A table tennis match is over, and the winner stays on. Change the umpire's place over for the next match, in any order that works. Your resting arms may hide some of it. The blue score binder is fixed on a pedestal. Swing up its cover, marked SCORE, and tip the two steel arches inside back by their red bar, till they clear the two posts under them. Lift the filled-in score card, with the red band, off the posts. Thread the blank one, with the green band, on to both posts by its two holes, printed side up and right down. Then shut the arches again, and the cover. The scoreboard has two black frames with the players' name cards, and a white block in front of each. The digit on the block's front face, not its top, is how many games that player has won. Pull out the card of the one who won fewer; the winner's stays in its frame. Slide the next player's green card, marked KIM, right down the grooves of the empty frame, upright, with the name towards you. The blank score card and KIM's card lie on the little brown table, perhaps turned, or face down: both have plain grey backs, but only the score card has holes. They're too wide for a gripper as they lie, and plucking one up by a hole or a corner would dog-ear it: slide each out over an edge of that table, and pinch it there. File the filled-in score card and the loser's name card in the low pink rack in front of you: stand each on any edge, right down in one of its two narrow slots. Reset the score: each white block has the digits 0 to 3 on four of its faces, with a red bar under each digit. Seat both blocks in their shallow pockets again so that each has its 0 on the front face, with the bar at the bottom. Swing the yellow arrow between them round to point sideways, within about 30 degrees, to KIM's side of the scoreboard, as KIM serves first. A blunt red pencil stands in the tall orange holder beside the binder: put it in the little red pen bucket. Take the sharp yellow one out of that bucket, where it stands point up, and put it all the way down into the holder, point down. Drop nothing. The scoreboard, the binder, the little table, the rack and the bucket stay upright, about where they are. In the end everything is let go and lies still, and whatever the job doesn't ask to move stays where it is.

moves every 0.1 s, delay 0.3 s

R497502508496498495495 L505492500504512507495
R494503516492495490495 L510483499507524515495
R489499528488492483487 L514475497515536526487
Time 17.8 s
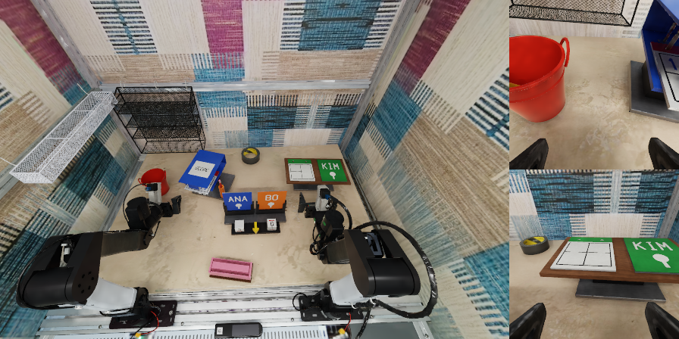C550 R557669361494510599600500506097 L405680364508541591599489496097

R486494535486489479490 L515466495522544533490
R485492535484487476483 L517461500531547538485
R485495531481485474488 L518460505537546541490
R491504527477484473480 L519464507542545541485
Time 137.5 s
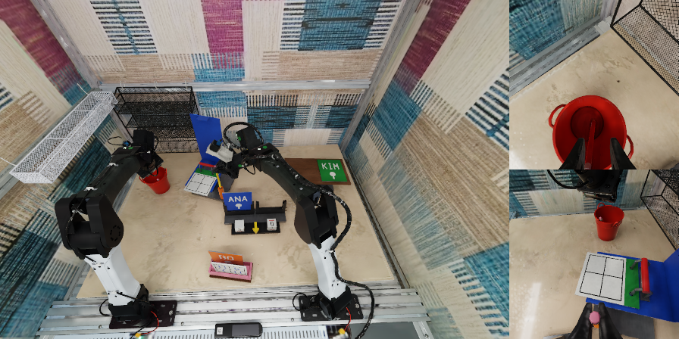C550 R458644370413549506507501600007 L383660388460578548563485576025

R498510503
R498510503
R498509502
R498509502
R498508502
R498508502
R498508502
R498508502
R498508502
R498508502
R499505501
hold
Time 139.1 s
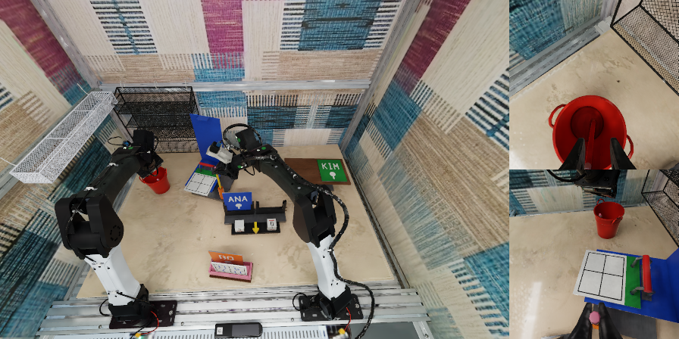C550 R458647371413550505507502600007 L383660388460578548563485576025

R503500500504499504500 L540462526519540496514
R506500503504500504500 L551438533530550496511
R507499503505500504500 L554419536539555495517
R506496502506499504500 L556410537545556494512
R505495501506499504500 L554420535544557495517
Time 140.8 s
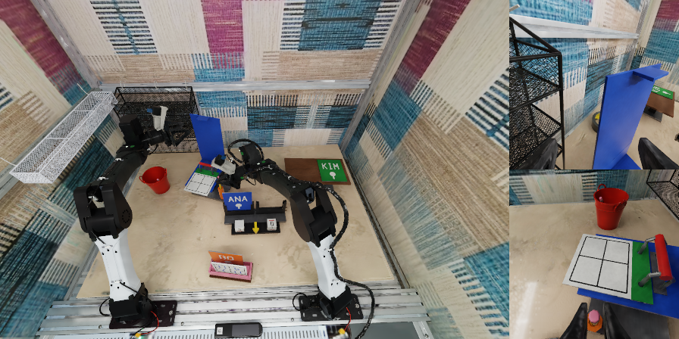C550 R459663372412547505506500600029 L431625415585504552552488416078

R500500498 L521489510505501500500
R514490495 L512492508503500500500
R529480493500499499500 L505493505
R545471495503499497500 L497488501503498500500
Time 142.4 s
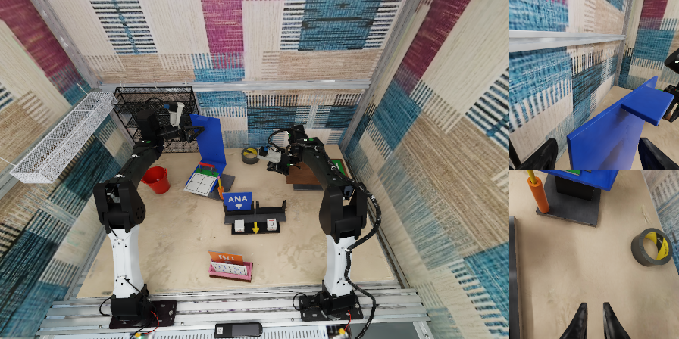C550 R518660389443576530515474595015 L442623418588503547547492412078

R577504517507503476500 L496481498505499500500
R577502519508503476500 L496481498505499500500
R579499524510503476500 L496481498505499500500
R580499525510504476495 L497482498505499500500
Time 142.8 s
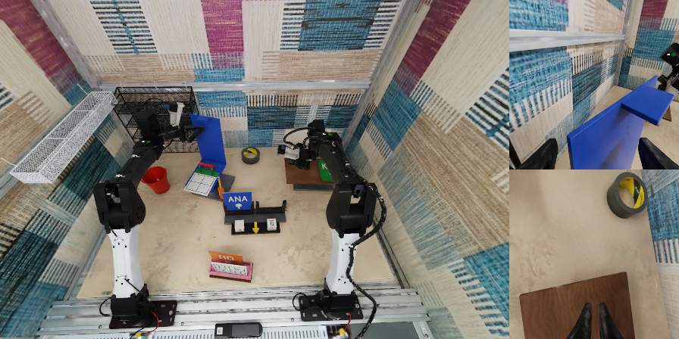C550 R543662397463584540514462591007 L442623418588503547547492412078

R581497527511504476495 L498485497504499500500
R578496528511505477500 L499489497
R574495527511505478500 L500490497
R554505522508503484500 L500490497
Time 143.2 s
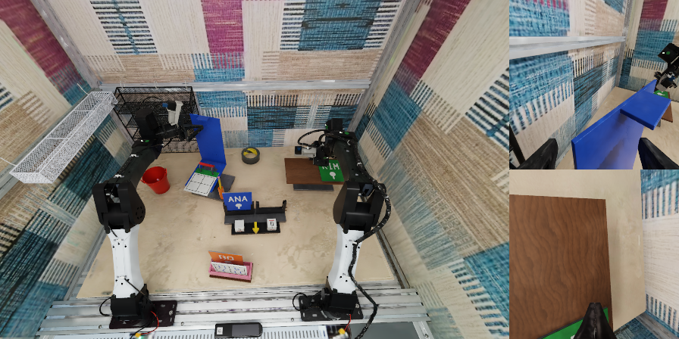C550 R567663404483585549509451587000 L441621418588502548548494412078

R536515517505502489500 L500490497
R518519512502500493500 L500490497
R509522507500500496500 L500490497
R503516504 L500490497
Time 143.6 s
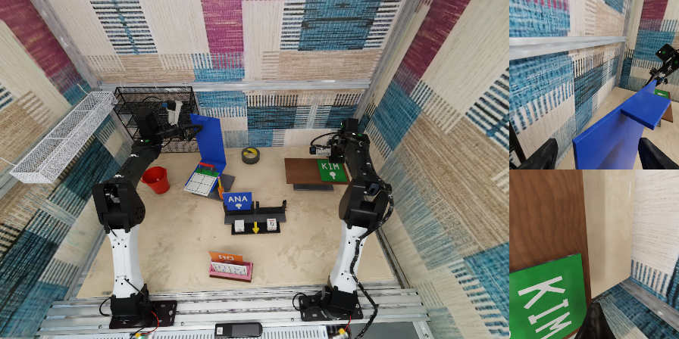C550 R587666411500583556505444583000 L441621418588502548548494412078

R502508502 L500491497
R498499503 L501493497
R495496502502499500500 L501494498
R495497502 L500496498
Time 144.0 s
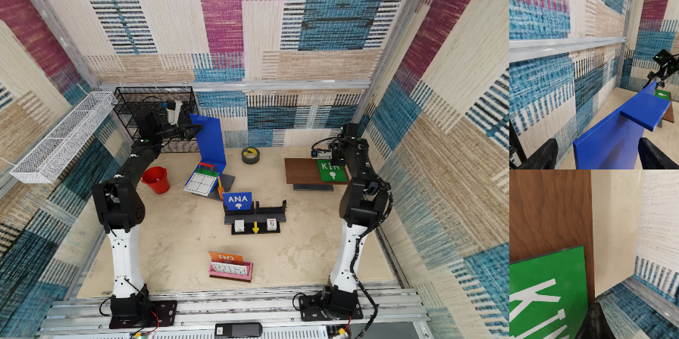C550 R589672412502583556503444583000 L441620418588501548548495412078

R496497501 L501496498
R496495501 L501496498
R496495500 L501496498
R496495500 L501497498
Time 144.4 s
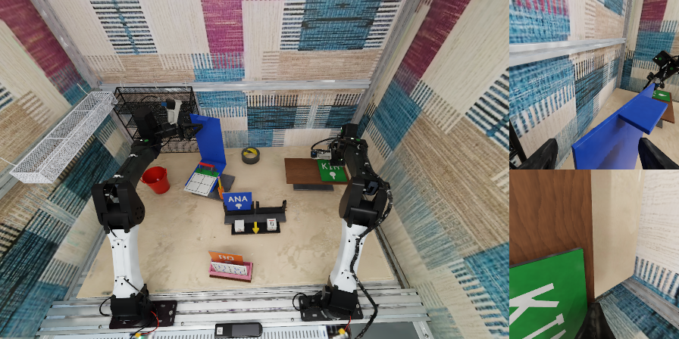C550 R588672412502583556503444583000 L441620418588501548548496412078

R496495500 L501496498
R496495500 L501497498
R496495500 L500497498
R496495500 L501498498
R496495500 L501498498
R496495500 L500498499
R496495500 L501498499
R497495500
R499495500
R500495499 L501499499
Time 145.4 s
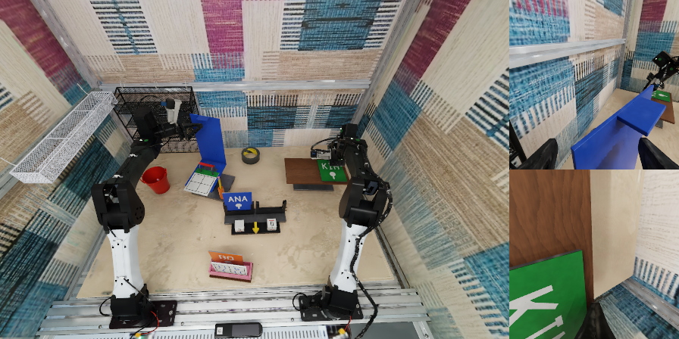C550 R588672413502582557503443582000 L441619418588501548548496412078

R500495499 L501499499
R500495499
R500495499
R500495499
R500495499
R500495499
R500495499
R500496499
R500496499
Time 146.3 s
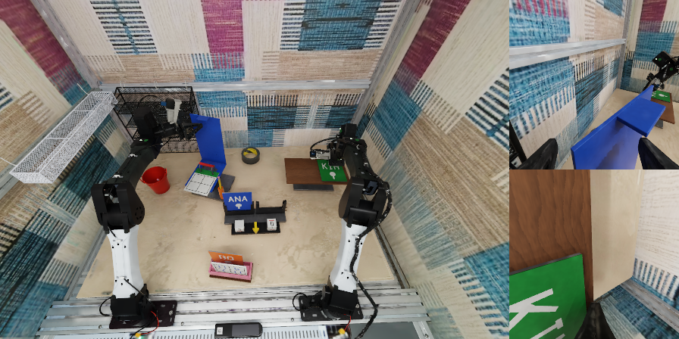C550 R587672413501582557503443582000 L441619418588501548548496413078

R500495499
R501494500 L500502500
R501494500
R501494500
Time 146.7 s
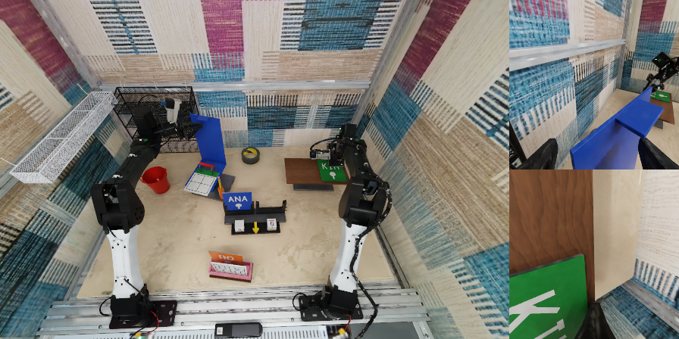C550 R587673412501583556503444583000 L441618418588500548548497413078

R501494500
R501494500
R501498502501501500500 L500497500500500499471
R502501503502503500500 L501493500501500499471
R502506504502503500500 L497492489512501504482
R502510504 L494492478522502510500
R502499496503502499500 L490497466535502517495
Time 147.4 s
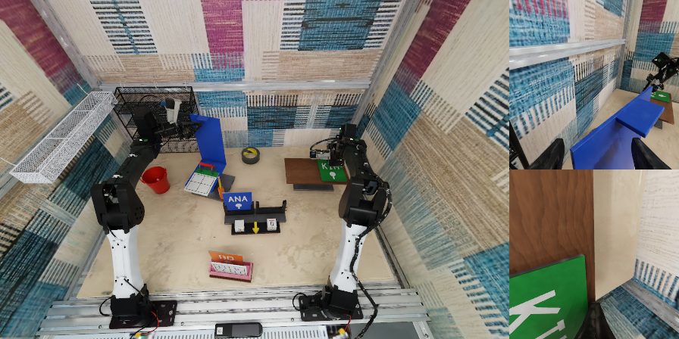C550 R587673413501582557503443582000 L441618418588500548548495413050

R502489489504501499500 L486498459545501522500
R499489482502499500500 L486503455550502525494
R497490481502498500500 L488507455551503526495
R497493482502497500500 L490511457551504526493
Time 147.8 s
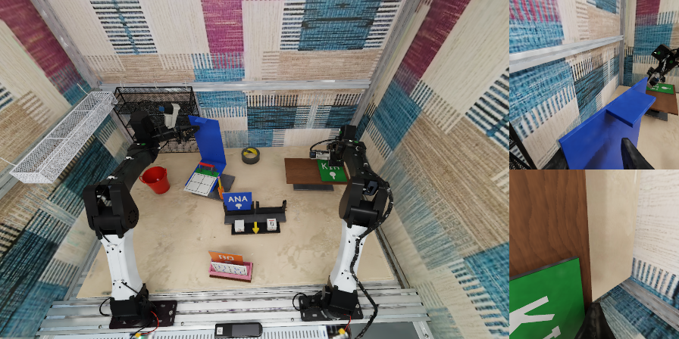C550 R587673412502580559504440580000 L438620410587501550549517414044

R498495482 L492515457549505526500
R501494483 L493520459547506524494
R503494483 L494523461545506523500
R504495483502500499500 L496528463542506522493
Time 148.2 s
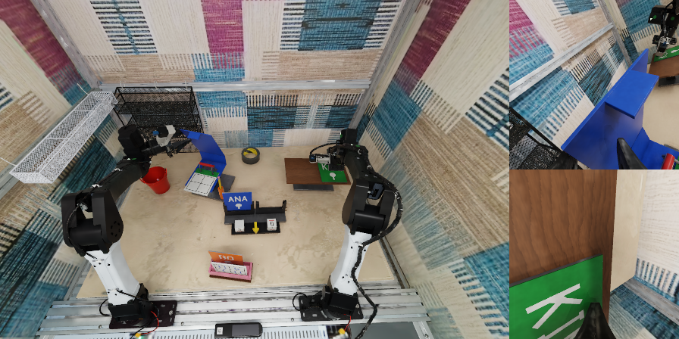C550 R585672405500581559503441581000 L432625397586500552542560431036

R505495484 L498531465539506521495
R504492492499500500500 L500541470535507520493
R504488500497500500500 L501551474531507518500
R500482507 L503550479526507516500
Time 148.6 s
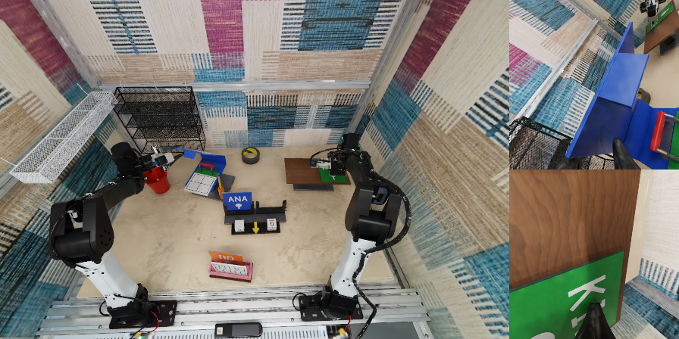C550 R584672399499581559502441581000 L427634386585499553527587459028

R496481510499500501500 L503549484521507513500
R497499504497500501500 L501545492517505511500
R499515499494501502500 L500543495514503509500
R504524497493502500500 L499541497512502508500
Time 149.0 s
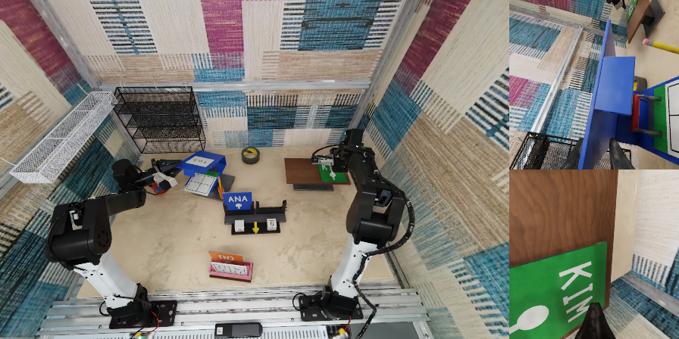C550 R585662401500578562502438578000 L427645379587499549511598484024

R509527497493502499500 L498541498511502507500
R509525498494502499500 L498541499510502507500
R508524498494502499500 L498542500509501507500
R506522498494501498500 L498541501506501505500
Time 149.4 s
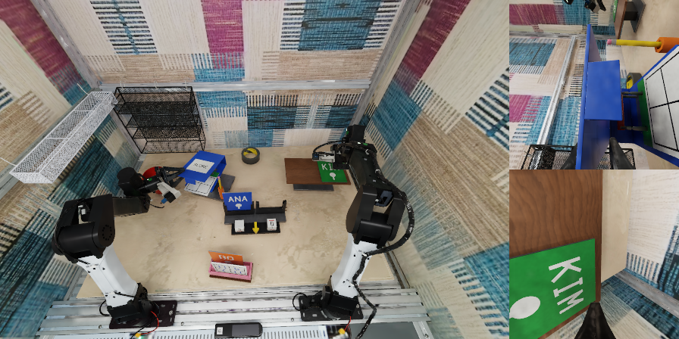C550 R585661400500579562502438579000 L428653377588498548502600499024

R506521499495501498500 L498540501504501504500
R506520499495501499500 L499533501501501503500
R506520499495501499500 L499526501
R505519499495501499500 L498506502499501501513
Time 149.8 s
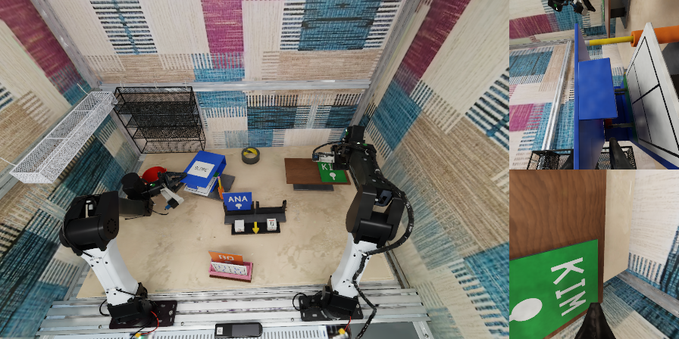C550 R585662400500579561502439579000 L428660377588498547496599510024

R505519499495501499500 L498492503499501500513
R506520499495501499500 L483494490497502500509
R506519499495501499500 L469497477496503500500
R506519499495501499500 L463502475496502500500
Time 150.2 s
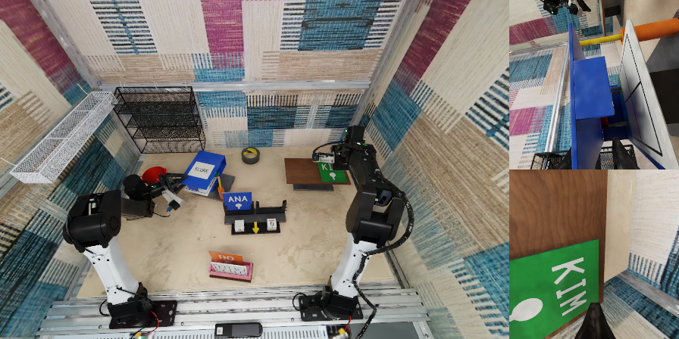C550 R585662400500579561502439579000 L428661377588499548494599514036

R506519499495501499500 L468509478496502500500
R505519499495501499500 L486512487496504499500
R505520499495501499500 L497511493496504499500
R505517499496501499500 L502512500495503498500
